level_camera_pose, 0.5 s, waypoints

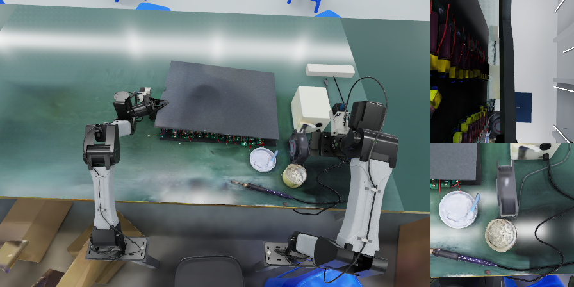R 350 666 374, 2 87 49, 100 0 -4, 92. L -193 888 702, 91 6 42, 5 -100 4, 4. Camera 981, 2 87 49, 100 -2 0
R587666343502587549600500496092 L452722425591506542505400504004

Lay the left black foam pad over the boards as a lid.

L452730428590506544505400503000
